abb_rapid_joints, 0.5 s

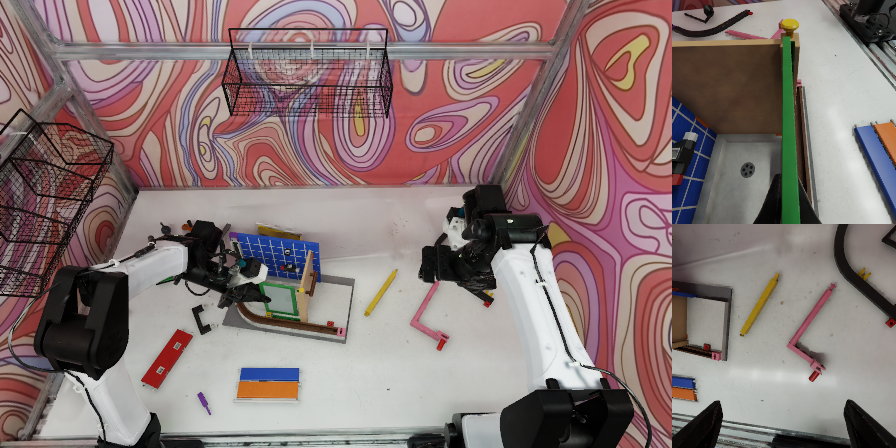R joints 1 79 81 -76 -9 4, 277 -278 222, 29 18 -94, -2 -98 -19, 85. L joints -12 107 68 -48 58 88, 299 97 107, -13 -84 -53, -99 16 -2, 4. Camera -120 -59 872, 64 -1 -77, -1 -100 0
T_ROB_R: MoveAbsJ [0.8,78.8,81.2,-76.5,-9.4,4.0], vmax, fine, tool0;
T_ROB_R: g_MoveTo 84.7;
T_ROB_L: MoveAbsJ [-11.7,106.6,67.9,-48.0,57.7,87.6], vmax, fine, tool0;
T_ROB_L: g_MoveTo 3.8;

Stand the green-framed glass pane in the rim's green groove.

T_ROB_R: g_MoveTo 85.8;
T_ROB_L: MoveAbsJ [-11.7,106.2,67.3,-48.3,56.8,88.0], vmax, fine, tool0;
T_ROB_L: g_MoveTo 0.0;
